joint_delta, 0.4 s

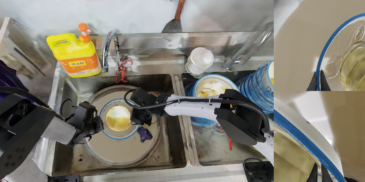R joints 58 152 105 -22 -22 80, 236 102 95, -15 50 -86, -34 -84 -43, 5. L joints -27 112 22 24 9 -46, 234 253 96, 29 -31 -90, 24 -89 39, 4. Camera 64 119 846, 41 -6 -91, -6 -100 4

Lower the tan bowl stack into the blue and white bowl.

R502512496528485503495 L500500500500501500496
